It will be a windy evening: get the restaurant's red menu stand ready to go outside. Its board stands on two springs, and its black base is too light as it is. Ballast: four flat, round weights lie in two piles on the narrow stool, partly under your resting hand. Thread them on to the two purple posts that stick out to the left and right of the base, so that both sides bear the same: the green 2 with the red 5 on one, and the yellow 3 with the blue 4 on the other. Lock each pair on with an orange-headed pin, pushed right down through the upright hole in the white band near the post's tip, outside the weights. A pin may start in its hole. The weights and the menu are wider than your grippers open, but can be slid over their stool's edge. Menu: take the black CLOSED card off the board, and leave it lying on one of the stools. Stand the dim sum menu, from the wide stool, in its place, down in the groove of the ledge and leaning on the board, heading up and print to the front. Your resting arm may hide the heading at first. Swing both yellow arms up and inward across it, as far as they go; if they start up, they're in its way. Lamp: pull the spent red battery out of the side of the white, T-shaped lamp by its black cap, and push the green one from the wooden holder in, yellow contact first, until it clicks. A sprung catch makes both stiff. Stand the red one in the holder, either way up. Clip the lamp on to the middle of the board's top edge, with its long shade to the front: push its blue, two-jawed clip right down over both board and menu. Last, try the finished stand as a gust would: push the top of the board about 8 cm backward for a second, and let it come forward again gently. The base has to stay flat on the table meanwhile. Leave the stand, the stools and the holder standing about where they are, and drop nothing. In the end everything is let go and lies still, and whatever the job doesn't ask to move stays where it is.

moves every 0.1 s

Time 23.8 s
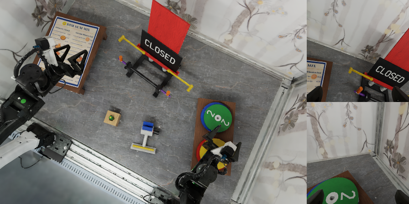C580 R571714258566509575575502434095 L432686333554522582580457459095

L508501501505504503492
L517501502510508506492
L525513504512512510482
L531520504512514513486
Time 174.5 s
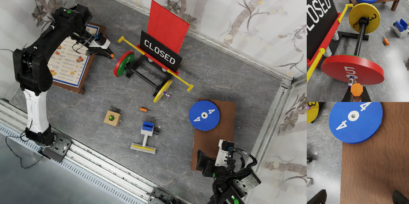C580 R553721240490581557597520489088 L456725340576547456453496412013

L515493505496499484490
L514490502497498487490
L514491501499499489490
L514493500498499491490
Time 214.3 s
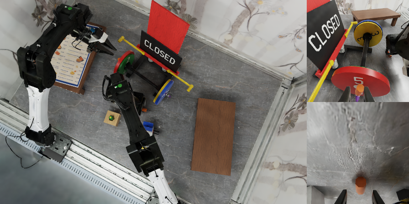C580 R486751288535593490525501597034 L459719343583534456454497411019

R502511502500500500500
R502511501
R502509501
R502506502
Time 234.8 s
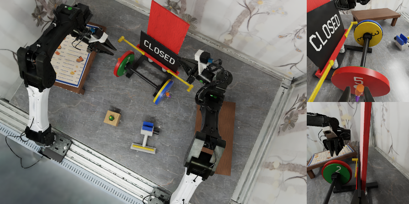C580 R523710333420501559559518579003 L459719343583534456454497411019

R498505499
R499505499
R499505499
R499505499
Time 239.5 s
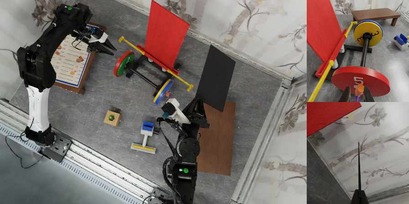C580 R537680288535507594546412489003 L459719343583534456454497411019

R517517483497522486498
R519516480497524486498
R519512479498524486498
R518509477499525487498
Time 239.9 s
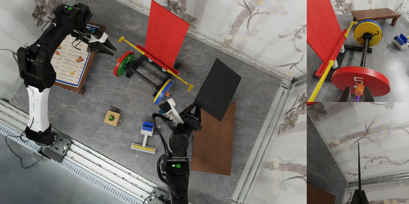C580 R539693285552513585531405495003 L459719343583534456454497411019

R518509477499525487498
R516510476500526488498
R516511475500526489498
R513512475501526490498
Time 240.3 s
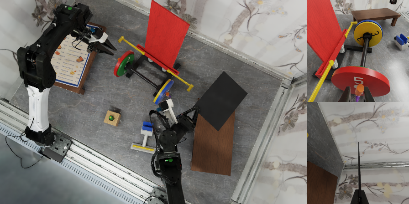C580 R540704281569513572516401502003 L459719343583534456454497411019

R510512476502524491498
R508515479503521493498
R507515481503517495498
R507512483504514496498
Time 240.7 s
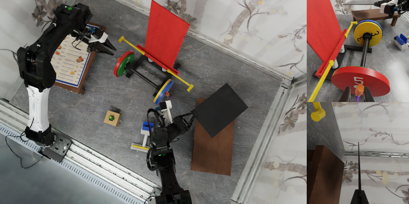C580 R540716278580511559507401508003 L459719343583534456454497411019

R506506486505511497498
R506499488506509499498
R506497490507507500498
R506496491507505500498
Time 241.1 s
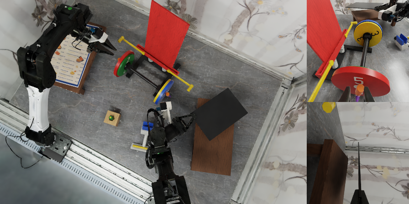C580 R540720277583509555505400508003 L459719343583534456454497411019

R505499492506504500498
R504500492505504500498
R504497493505504501498
R504497493505503501498
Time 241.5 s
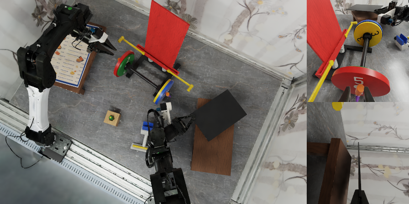C580 R540724276584508554504400509003 L459719343583534456454497411019

R504497493505503501498
R504498493505503501498
R504496494504503501498
R504493494505503501498
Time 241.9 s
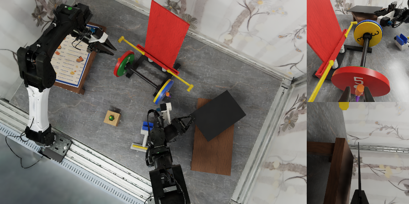C580 R540726276584508554504401510003 L459719343583534456454497411019

R504491494505503501498
R504491494505503501498
R504491494505503501498
R504491494505503501498
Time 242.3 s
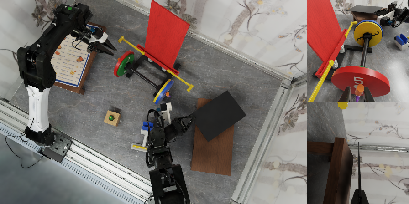C580 R540725276584508553504400509003 L459719343583534456454497411019

R504491494505502501498
R503492496504502501498
R502492498504501501498
R502493500503501501498
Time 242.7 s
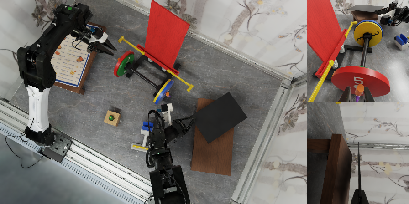C580 R541724275585507552504400506003 L459719343583534456454497411019

R501495500
R500498500
hold
hold
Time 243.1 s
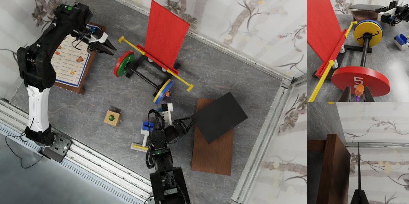C580 R541723275585506552505400504003 L459719343583534456454497411019

hold
hold
hold
R500506501
R500510501
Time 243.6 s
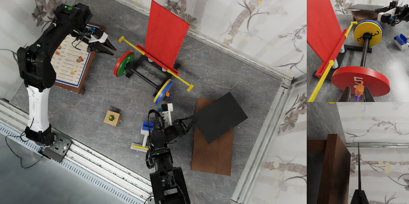C580 R541723275585507552505400504003 L459719343583534456454497411019

R501514501
R501518501
R500519501
R500517501
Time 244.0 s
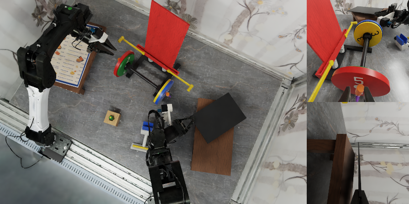C580 R541728275585507552505400506003 L459719343583534456454497411019

R500514500
R501509500
R500505500
R500504500
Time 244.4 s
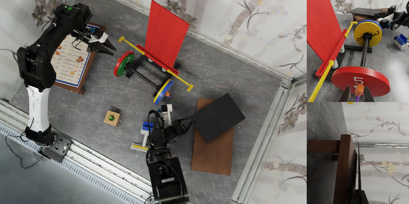C580 R541729275585507552505400505003 L459719343583534456454497411019

R501505500
R501506500499499500518
R500506500499499500518
R500508500499499500520
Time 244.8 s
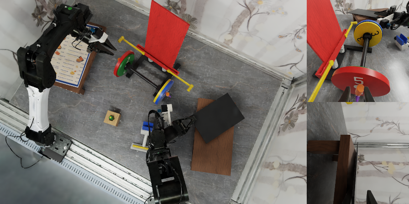C580 R541730275585506552505400504021 L459719343583534456454497411019

R501510500499499500507
R501511500499499500511
R500510500499499500508
R500507500
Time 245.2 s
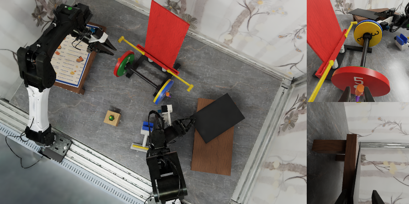C580 R541732275585507551505400505034 L459719343583534456454497411019

R500504501
R500503501
R500503501
R500503501
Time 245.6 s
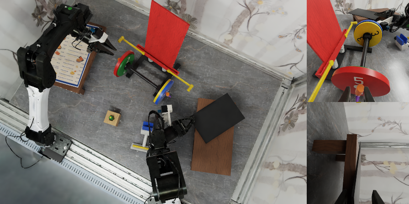C580 R541732275585506552505400504034 L459719343583534456454497411019

R500504500
R500503500
R500503500
hold
hold
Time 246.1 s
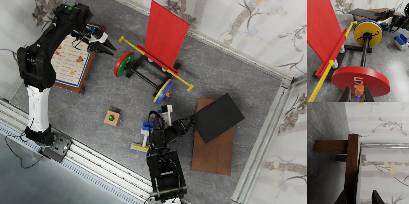C580 R541733275585507552505400505034 L459719343583534456454497411019

hold
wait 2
R493501495 L497502509499494503500
R486502489499501500500 L495505519499489506500
R479501486 L488503525498483509500
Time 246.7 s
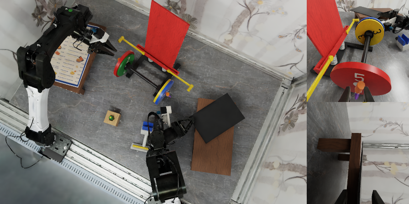C580 R539734273585508553505400507034 L458723344584536458459491409019

R475498486 L482494530500479510500
R484495489 L478488531501476511500
R494492492502503500500 L477488533501475512500
R500492494503503500500 L478492534500475513495
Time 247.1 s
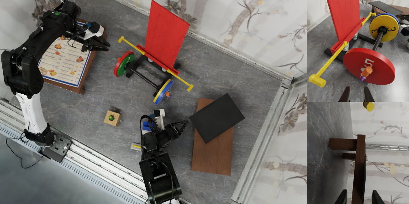C580 R534735271584508554504400508034 L451721350586544475481483403018

R501492495503503500500 L478495534499475513495
R501491497503503500500 L476497533499475513500
R500491498503502500500 L475496532499474514500
R500492499503502501500 L475494532500474514500
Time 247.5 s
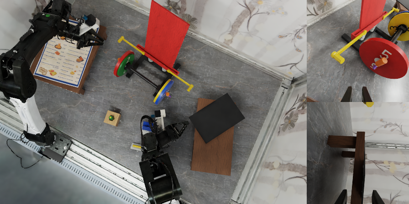C580 R534735270585508552504400508034 L444723357583555491506475403015

R499493500 L474493532500474514500
R499497500 L473494532500474514495
L472494532500473514495
R498502501 L471494531500473514500
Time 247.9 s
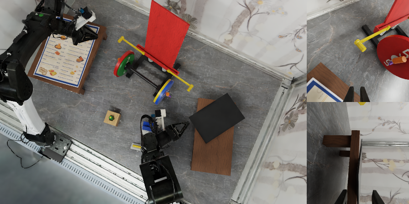C580 R534733270585507551505400505034 L437723363575566506532472409010

R499502501 L471493531500473514500
L470491532501473514500
L469489534501473514500
L469485535502473514500
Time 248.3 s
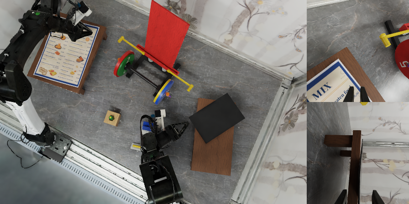C580 R534733270585507551505400506034 L431725368564575516553473419010

L469486533501473515500
L469492530500473515500
L469498528498473515500
L468504527496472516500
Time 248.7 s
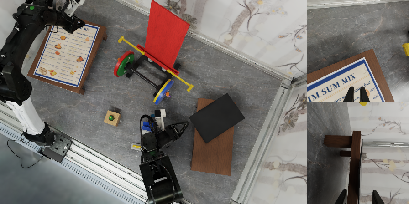C580 R534733270585507551505400506034 L423720376546583530575482437010

L468508526495472516500
L469505528496473515495
L470502529498474514495
L475505531500477513493
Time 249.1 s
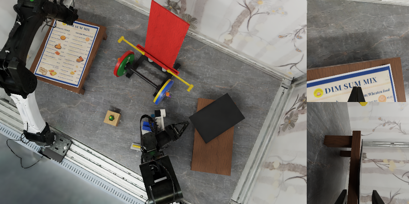C580 R534733270585507551505400506034 L416720384528589535590489457001

L478510528501481511500
L482513522501485509500
L487516514501489507500
L491514510501493505500
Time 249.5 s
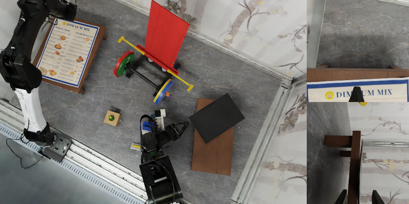C580 R534733270585507551505400506034 L411724389517592536595495469000

L494511509502495504500
L496514509502497503500
L496516508502497503500
L497517509503497503500
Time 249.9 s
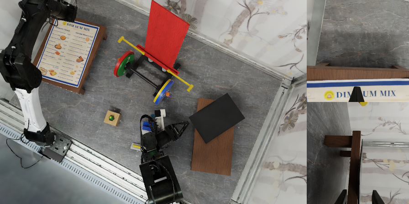C580 R534733270585507551505400506034 L411727388515593534595495470000

L497514511504497503500
L498509512505498502500
L499503514506498502500
L499502513505498502500
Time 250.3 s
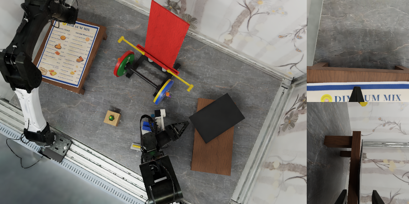C580 R534733270585507552505400506034 L410730388514593534596496471000

L499501512505498502500
L499501512505498502500
L499501512505498502500
L499501512505498502500
L499501510504499502500
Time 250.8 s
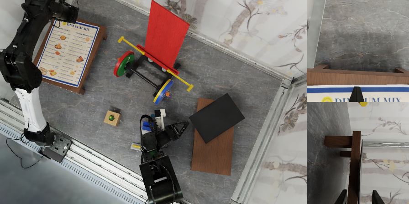C580 R534733270585507552505400506034 L411729389514592536596496471000

L499502507503499501500
L499502504
L499501502
hold
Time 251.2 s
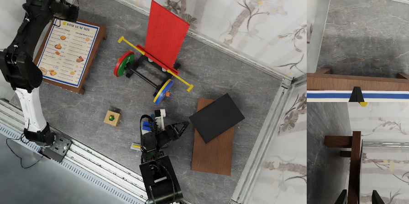C580 R534733270585507552505400506034 L410729391513591539596498472000

L499502498
L499501498
hold
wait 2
L500503499
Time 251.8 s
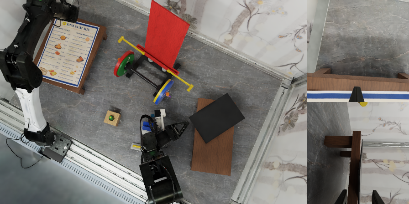C580 R534733270585507552505400506034 L410730391513591538596498472000

L500507500
L500509500
L500508502
L501506503
